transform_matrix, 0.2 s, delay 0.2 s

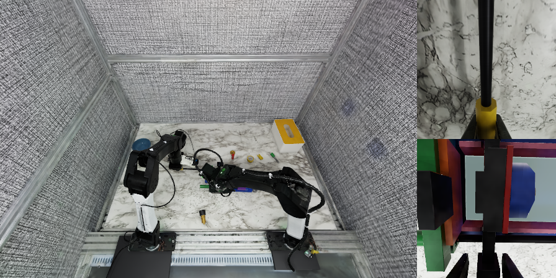R 230 7 58, 26 4 -96, -3 -100 -5, 33. L 355 229 48, 1 5 -100, -100 4 -1, 16. Camera -138 52 897, 64 0 -77, 0 -100 -1
right matrix: 0.964 -0.034 0.263 0.230 -0.047 -0.998 0.040 0.007 0.262 -0.051 -0.964 0.058; gripper: 0.033
left matrix: -0.039 -0.999 0.008 0.355 -0.998 0.039 0.050 0.229 -0.050 -0.006 -0.999 0.048; gripper: 0.016

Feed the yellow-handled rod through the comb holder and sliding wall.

right matrix: 0.970 -0.027 0.243 0.220 -0.027 -1.000 0.000 -0.003 0.243 -0.007 -0.970 0.080; gripper: 0.034
left matrix: -0.023 -1.000 0.007 0.354 -0.999 0.023 0.042 0.212 -0.042 -0.006 -0.999 0.048; gripper: 0.000
